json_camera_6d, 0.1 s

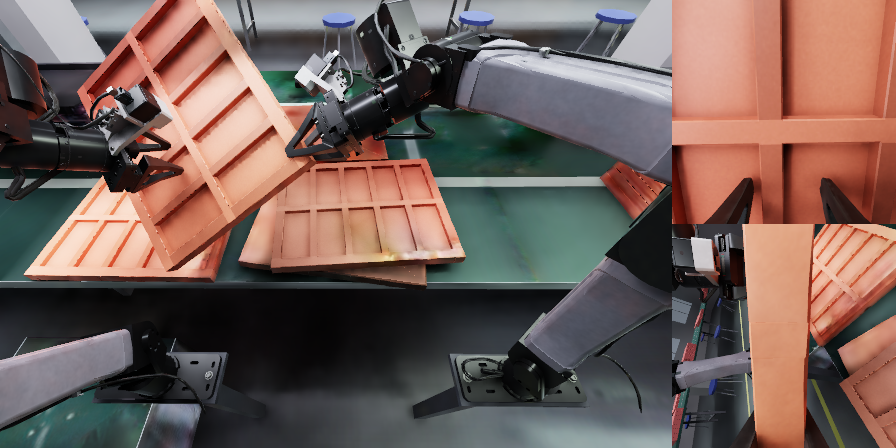R -58 -110 416, -89 37 26, 28 0 96, 24. L -283 -112 464, 49 -11 87, 52 84 -18, 50. Camera 551, -1 -62 -79
{"right": {"position": [-0.058, -0.110, 0.416], "rotation": [-0.359, -0.927, 0.108, 0.280, 0.004, 0.960], "gripper": 0.024}, "left": {"position": [-0.283, -0.112, 0.464], "rotation": [0.705, -0.534, -0.467, 0.516, 0.838, -0.179], "gripper": 0.050}}

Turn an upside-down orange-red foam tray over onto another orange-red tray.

{"right": {"position": [-0.058, -0.110, 0.416], "rotation": [-0.358, -0.927, 0.110, 0.282, 0.005, 0.959], "gripper": 0.000}, "left": {"position": [-0.284, -0.121, 0.471], "rotation": [0.703, -0.533, -0.471, 0.531, 0.834, -0.152], "gripper": 0.050}}
